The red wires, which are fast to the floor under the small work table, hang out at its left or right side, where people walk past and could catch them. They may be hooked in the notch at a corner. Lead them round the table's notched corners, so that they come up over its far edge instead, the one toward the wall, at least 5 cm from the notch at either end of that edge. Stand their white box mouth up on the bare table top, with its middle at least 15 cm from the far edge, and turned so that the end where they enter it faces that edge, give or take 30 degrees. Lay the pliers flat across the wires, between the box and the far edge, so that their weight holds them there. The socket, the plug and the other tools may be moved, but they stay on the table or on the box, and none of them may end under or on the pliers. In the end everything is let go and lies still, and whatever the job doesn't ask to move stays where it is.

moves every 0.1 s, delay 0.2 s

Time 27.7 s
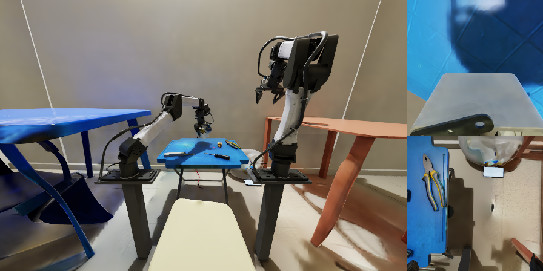C515 R591498423500588547600500502092 L499558468512597520417521448059

L506491457492508504490
L507492467494507503490
L506496466494507503490
L504500462493508503490
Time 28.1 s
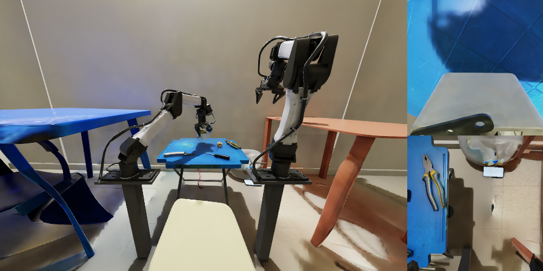C515 R591498423500588547600500502092 L500556458509599513413514452059

L504502454492509504490
L506498465495508502490
L508503468496507502490
L505510469495507502490
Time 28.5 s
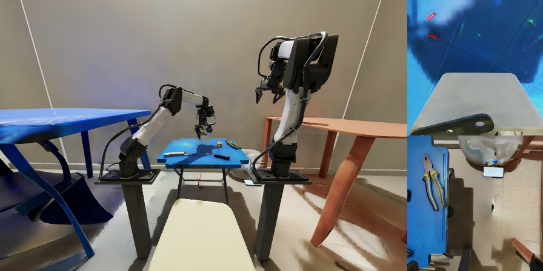C515 R591498423500588547600500502092 L500558447504600504410506456059

L503513470495506502490
L504516476496505501490
L504515484498504500490
L503514488498503500490
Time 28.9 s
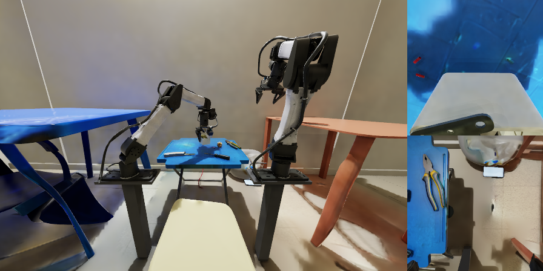C515 R591498423500588547600500502092 L501562439502600500408501461059

L502512490498503501490
L502506492499503500490
L503507494
L502507494
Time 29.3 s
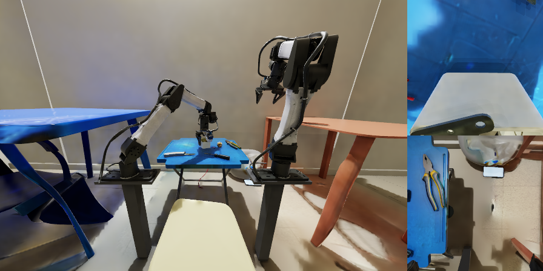C515 R591498423500588547600500502092 L501567437501600499408500462059

L502507495
L502507495
L503508495
L502508495
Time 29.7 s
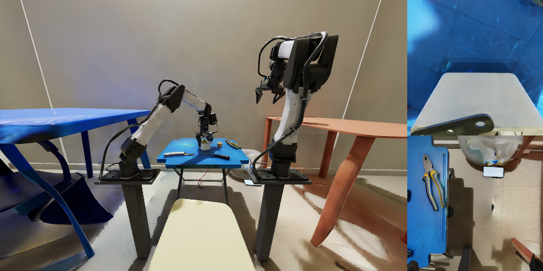C515 R591498423500588547600500502092 L501570437501600499408501462058

L502506495
L502504495
L502503495
L502503495
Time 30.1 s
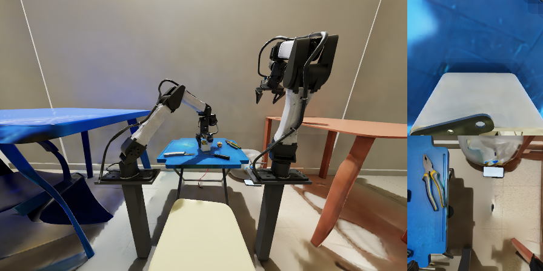C515 R591498423500588547600500502092 L501571437501600499408501462058

L502503495
L502503495
L502502496
L501502497
L500502499
L500501499
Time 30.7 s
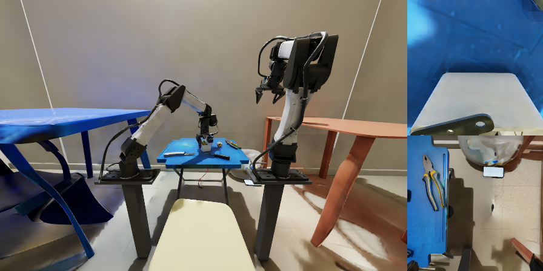C515 R591498423500588547600500502092 L502571436501600499407501463058

hold
hold
L500501500499500500531
L500501500499500500531
L501501500500500500523
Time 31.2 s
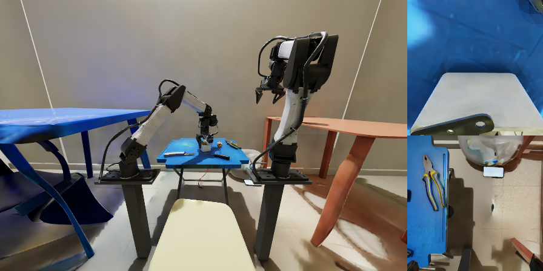C515 R591498423500588547600500502092 L502571436501600499407501464064

hold
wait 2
R493512505500498500500 L499486501
R486525510500497500500 L499472501
R486525507 L501469504
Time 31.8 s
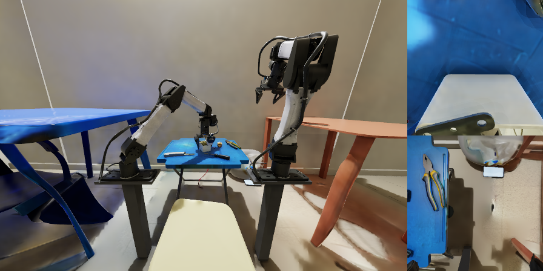C515 R590501424499588547600500503092 L501570434500600496407499464088

R484525505500498500500 L501465505505499496500
R484525507502498500500 L495463500506499496500
R482529507501497500500 L491458497506498496500
R481532508500498500500 L482463490506497495500
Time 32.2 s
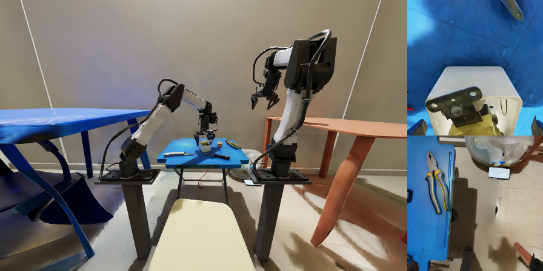C515 R585511428496588547600500509092 L501561434503600499407502464088

R481533509500498500500 L476473485506497495500
R481534508500498500500 L472478483507496495500
R488521504 L480485490505497497500
R488522504500499500495 L476488488506496497500
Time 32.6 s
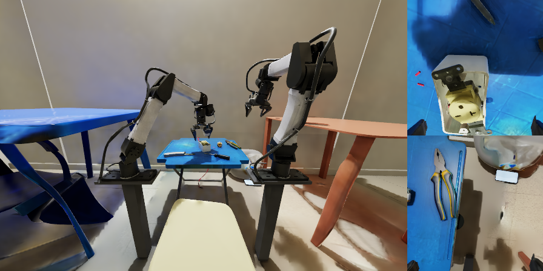C515 R578522432493588546599501514092 L496552428509599505407511464088

R485526510501498499495 L470492486508495495500
R481536510500497499500 L461490479508494495500
R487527505 L471488489507494496500
R488529505497500500500 L471489489507494496500
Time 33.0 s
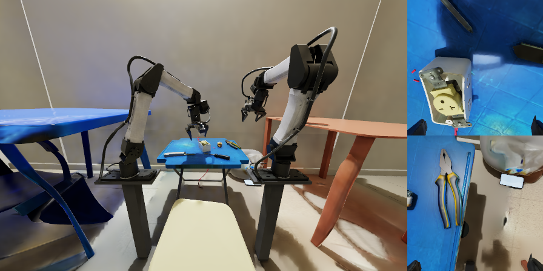C515 R573529435491587549598500518088 L489550422515598512408518464088

R486531509499499500500 L467494487508493496500
R481539511498497500500 L459493480508493495500
R488531504496499499500 L472492490507494496500
R488530505497499499500 L472492490507494496500
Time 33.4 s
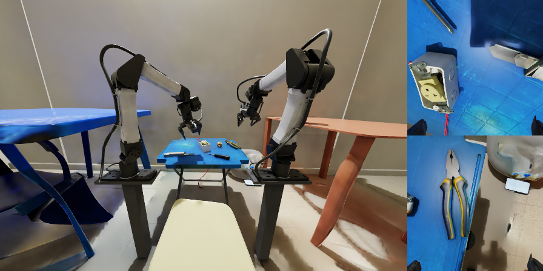C515 R568538439489587549598500522088 L480546416522595520411528464088

R487528508500499499500 L471497488506494496500
R485532507499498499500 L467497485506493496500
R488529503497499499500 L475494490507494496500
R491523503498499499495 L479497493505495498500
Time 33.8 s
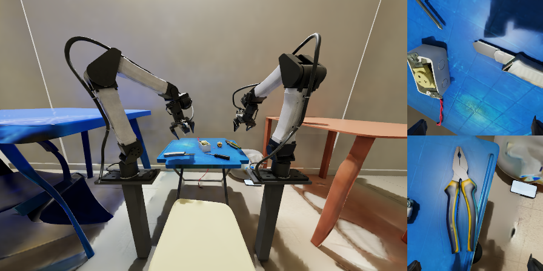C515 R564547442487587548597500526088 L472543411528592529415537464088

R492519503499500500495 L481500494503495499500
R493518502498500499500 L482501496503495499500
R494517500 L484502496502496499500
R495515501499500499500 L486503497502496500500
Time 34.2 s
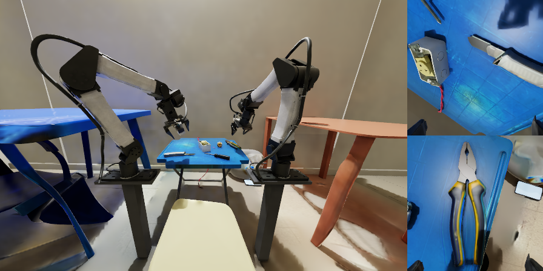C515 R560553444486587547596500528084 L467540407532588535418544464088

R496513501 L487503497501497500500
R496513500 L488503497501497500500
R496514500498500499500 L488503497501497500500
R496513500 L489504497
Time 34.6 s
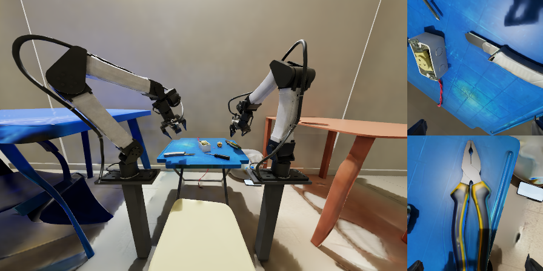C515 R559555445486587547596500529084 L465539406533587537419546464088

R497510499 L491505498
R498506498 L493506499
R499505498 L494507499499498502500
R500505498 L494507499499498502500
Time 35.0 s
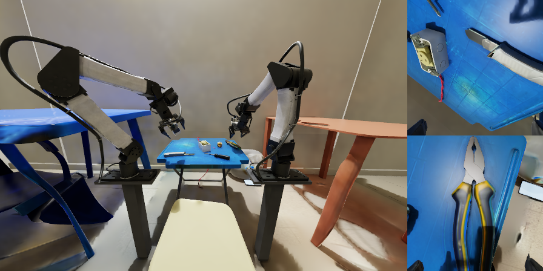C515 R558557445485588546596500529084 L463539406533586539420548464088

R500505498 L494506500499498502500
R500504499 L495504501
R500503499 L496503501
R500502500 L497502501
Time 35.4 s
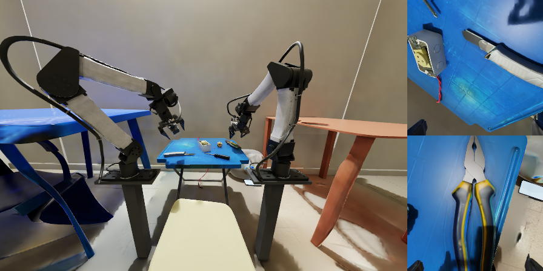C515 R558558445486588546596500529084 L463540405533586539420547463088

L498501501
hold
hold
hold
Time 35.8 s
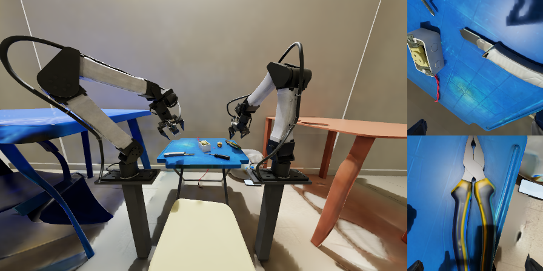C515 R558558444487588546596500528084 L462540405532586539420546463088

hold
hold
R499510505500499501500
R498521509500498501500
R498529509
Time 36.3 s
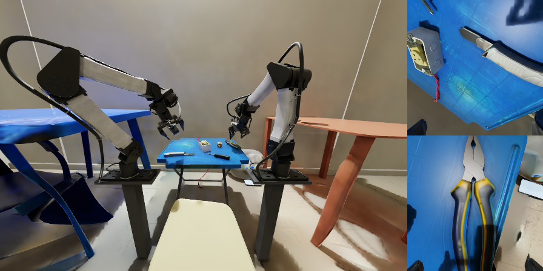C515 R558558446486587547596500528084 L462540405531586539419546463088

R498528507498498500500
R499521507
R499515505
R499513504
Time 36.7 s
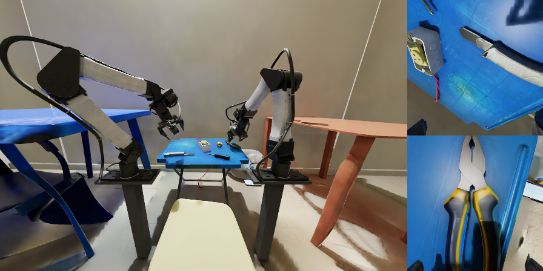C515 R557568450486587547596500528084 L462540405531587539419546463088

R499511504
R499509503
R499508503
R499507504
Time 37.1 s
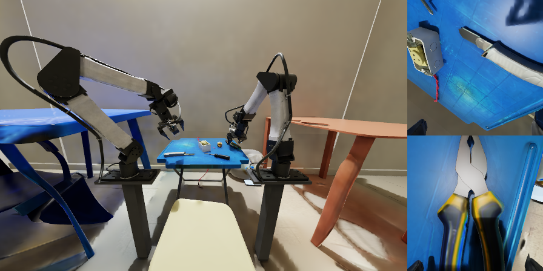C515 R557572451486588546596500528084 L462540405531587539419546463088

R498507504
R498506504500497500500
R499503503
R499499503
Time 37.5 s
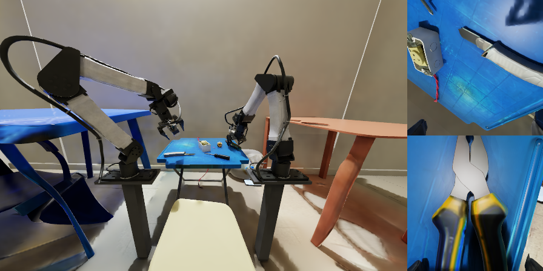C515 R557574452486588546596500528084 L462540405531587539419546463088

R499500502
hold
hold
hold
hold
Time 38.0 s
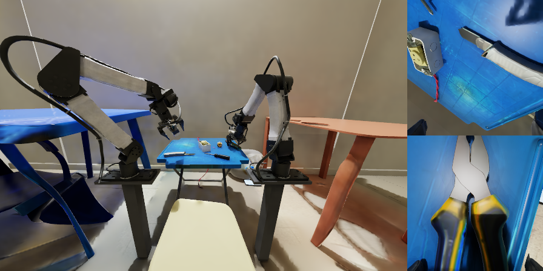C515 R557574452486588546596499529084 L462540405531587539419546463088

hold
hold
hold
hold
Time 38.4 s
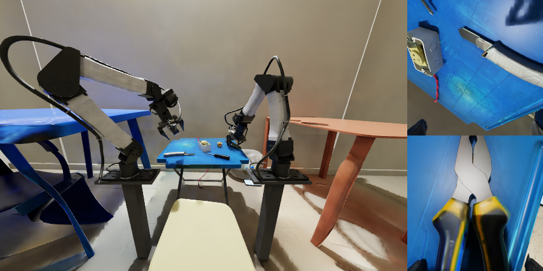C515 R556574452485588546595500531084 L462540405531587539419546463088

R500500500499500500460
R500499500499501500460
R501499499500501500460
R501499499500501500460
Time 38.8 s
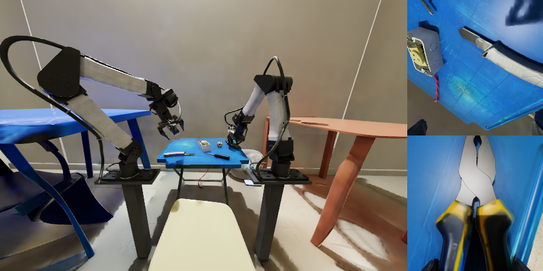C515 R556574453484587546595500532060 L462540405531587539419546463088

R502500499500501499460
R501500499500501499460
R501484500
R501468500
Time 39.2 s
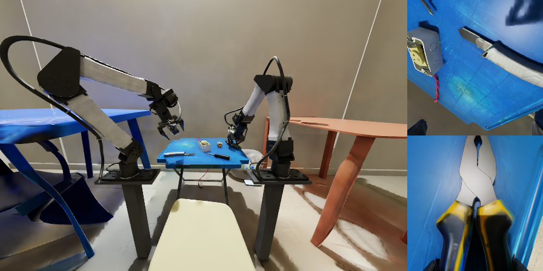C515 R556574452484588545595500532060 L462540405531587539419546463088

R495455504502498500490
R489444512506495501490
R477444521510489503490
R467445528513483504490
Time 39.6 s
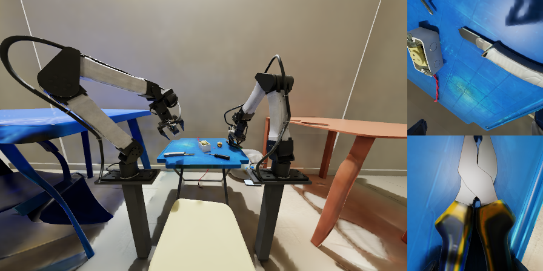C515 R556571448487593534594501533060 L462540405531587539419546463088

R457453528513478505490
R452463525511474505490
R450474521508473504490
R451482518506472504490
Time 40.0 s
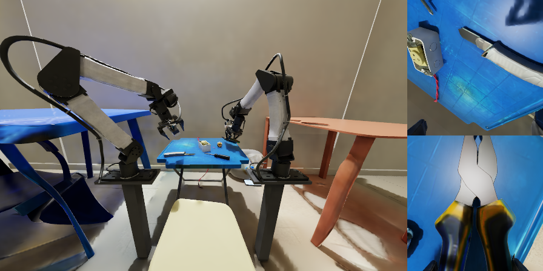C515 R548562454479591537588501548060 L462540405531587539419546463088

R451482518506472504490
R450478519507472505490
R448476520508471506490
R447476519507471506490
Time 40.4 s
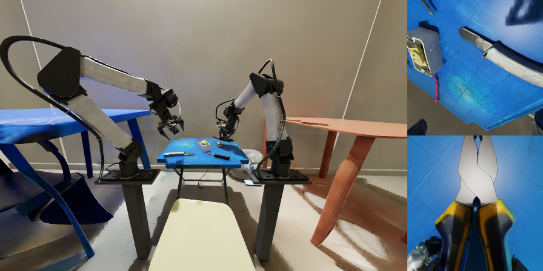C515 R534564458470591527571502571060 L462540405531587539419546463088

R447477518507471506490
R447478517507471507490
R447477516507471507490
R447477516507471507490
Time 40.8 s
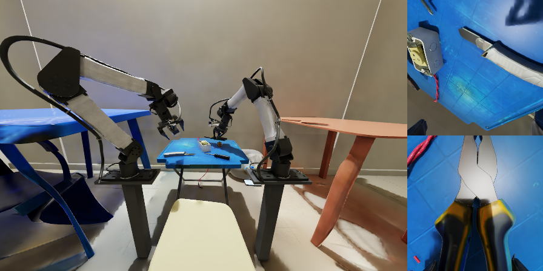C515 R523564462464591518552504585060 L462540405531587539419546463088

R447476515507471508490
R447477515507471509490
R452483513506473509490
R455488512506476509490
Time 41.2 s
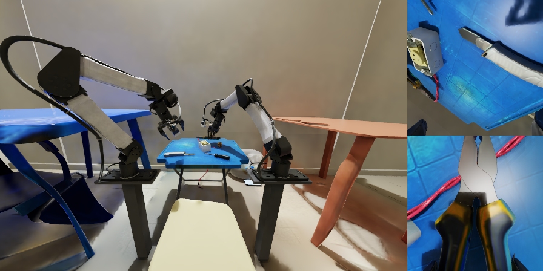C515 R510564466460591507528506596060 L462540405531587539419546463088

R465496508506481509490
R472500505506486509490
R478498503505490508490
R481489505506493508490
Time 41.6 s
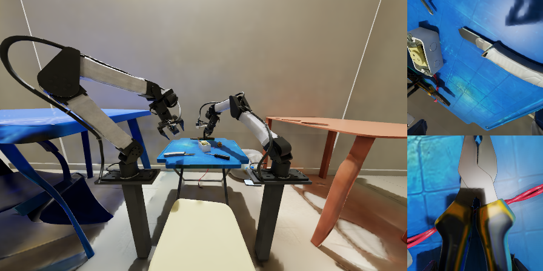C515 R502571468458591498510506599060 L462540405531587539419546463088

R482487505506494508490
R483487504505496508490
R484491502504496508490
R485494500502497507490
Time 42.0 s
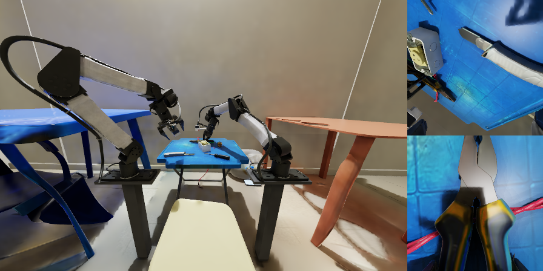C515 R501572470457590500507503600060 L462540405531587539419546463088

R487497496501497506490
R487499496501497506490
R489500495500497505490
R492500494500497503490
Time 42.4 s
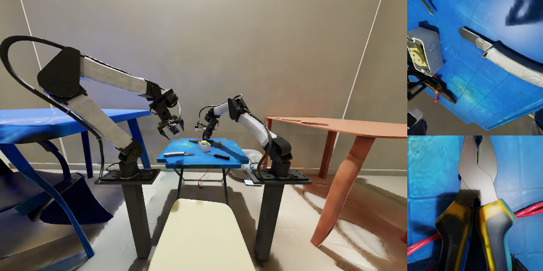C515 R500573471454589502506501600060 L462540405531587539419546463088

R493499494500497503490
R493499494500497503490
R494499493499498502490
R494499493
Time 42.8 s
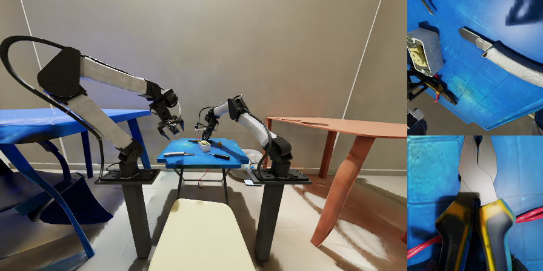C515 R499573471453588502506501600060 L462540405531587539419546463088

R494499494
R495499494
R496499494
R496499495
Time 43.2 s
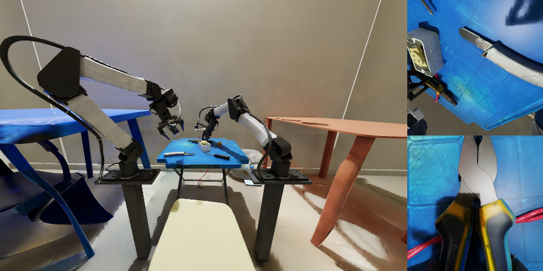C515 R499574471452587501505501600060 L462540405531587539419546463088

R497499495
R497499496
R497499496
R497499497
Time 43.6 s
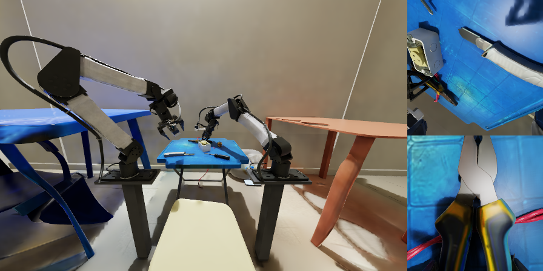C515 R498573470451587501505502600060 L462540405531587539419546463088

R498498499
hold
hold
hold
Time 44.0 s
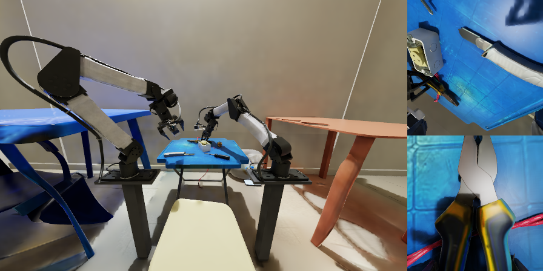C515 R497573470451587501504502600060 L462540405531587539419546463088

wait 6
R500499501501500500530
R500499501501500500530
R500499501501500500523
R503499503
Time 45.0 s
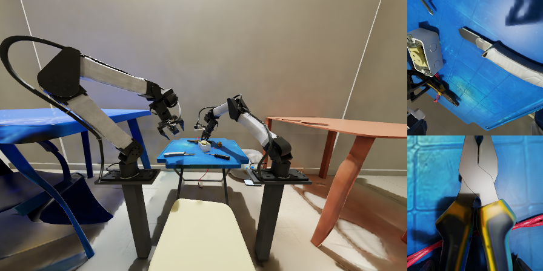C515 R497574469451587500503502600087 L462540405531587539419546463088

R504499503
R504499503
R510488502
R516476502
R520462501
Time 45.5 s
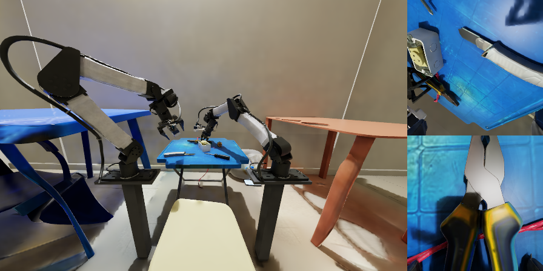C515 R497574468452588499503503600088 L462540405531587539419546463088

R524450504503501502500
R526441504504501503500
R525439503505501503500
R521441501506500503500
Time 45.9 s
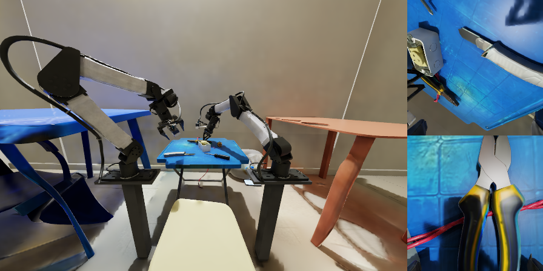C515 R505562465453588496503507600088 L462540405531587539419546463088

R518443500507500503500
R511456504507500503500
R506469508507500503500
R503481509505500502500
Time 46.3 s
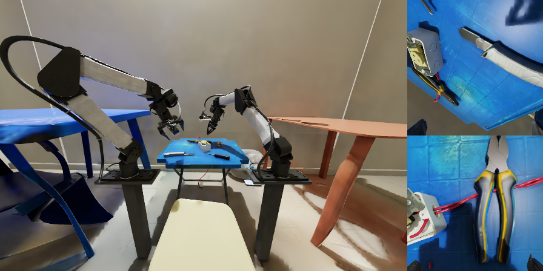C515 R510551463453588496503506600088 L462540405531587539419546463088

R503486508504501502500
R502487509504501502500
R503489508503501502500
R502489508504501502500
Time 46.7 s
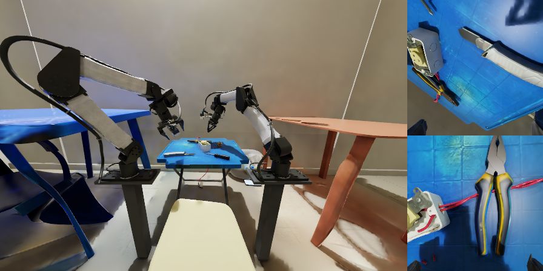C515 R510549463452588497502505600088 L462540405531587539419546463088

R501494505
R500497501
R499497500
R499497500
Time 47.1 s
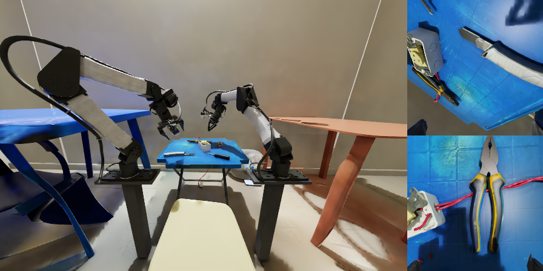C515 R511547465451587499503503600088 L462540405531587539419546463088

R500498500
hold
R500502499
R500505498
R500505498
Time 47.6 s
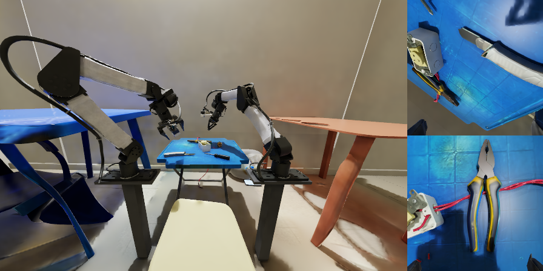C515 R510545465450587501503500600088 L462540405531587539419546463088

R500504498
R500502500
hold
hold
